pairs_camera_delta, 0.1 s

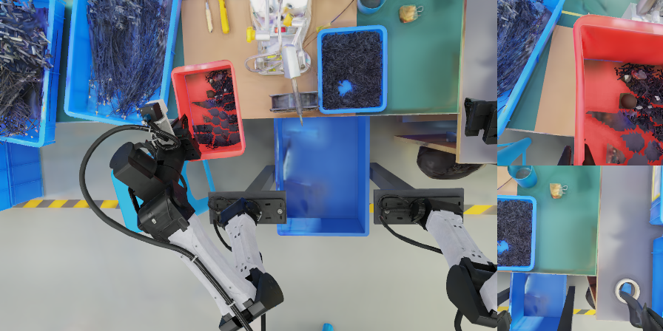R 436 -112 640, 11 -58 81, 98 -5 -17, 92. L -144 -97 796, 12 -79 61, 95 -9 -31, 6. Camera 1032, -16 13 -98

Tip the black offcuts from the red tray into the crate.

R: position x=+0 y=+0 z=+0 | L: position x=+37 y=+24 z=-26 rotation rx=-2.2 ry=+1.7 rz=-0.9 grip=-6
